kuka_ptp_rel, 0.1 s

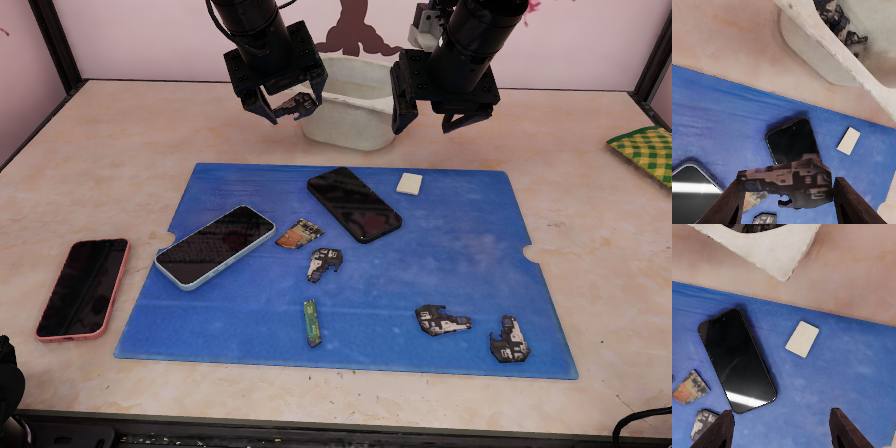R joints 30 102 84 -47 1 20, 368 -91 140, 37 20 -91, 21 -97 -13, 61. L joints -29 109 95 -51 1 -48, 399 74 144, 37 -21 -91, 25 -92 31, 56. Camera -154 -1 445, 74 3 -68, 4 -100 0

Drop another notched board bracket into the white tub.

R: PTP_REL {A1 0.29, A2 -1.69, A3 -2.38, A4 -0.85, A5 -0.30, A6 0.73}
R: GRIP(62.0)
L: PTP_REL {A1 0.37, A2 1.74, A3 2.51, A4 0.98, A5 0.28, A6 2.46}
L: GRIP(15.4)
